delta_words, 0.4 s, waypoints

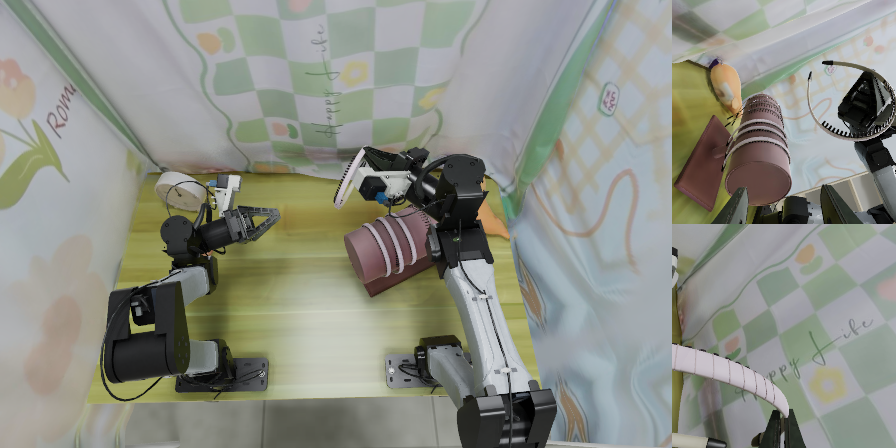R 46 573 434, -73 2 68, 36 -84 40, 5. L -143 723 391, 94 -4 33, 9 -93 -36, 48. Camera 954, -2 89 45, 100 2 0

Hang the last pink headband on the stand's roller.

R left 95 down 31 near 36 tipaway 30 ccw 23 tipright 10 close 5 L right 0 tipaway 0 open 1
